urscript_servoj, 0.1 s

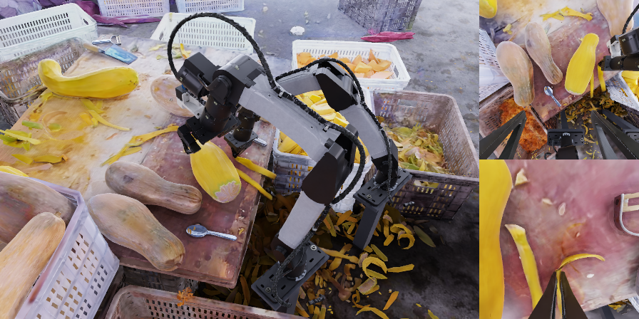R joints 31 131 101 -48 1 30, 416 29 337, 19 10 -98, 3 -100 -9, 8. L joints 12 78 98 -85 6 10, 274 264 624, 44 -1 -90, 2 -100 2, 93. Camera -281 673 1210, 53 -50 -69, -68 -73 1
servoj([0.5420, 2.2799, 1.7609, -0.8397, 0.0107, 0.5235]) # right
rq_move(234) # right
servoj([0.2165, 1.3540, 1.7071, -1.4774, 0.1034, 0.1777]) # left
rq_move(0) # left

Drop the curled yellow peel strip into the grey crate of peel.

servoj([0.5403, 2.2734, 1.7709, -0.8544, 0.0106, 0.5232]) # right
rq_move(246) # right
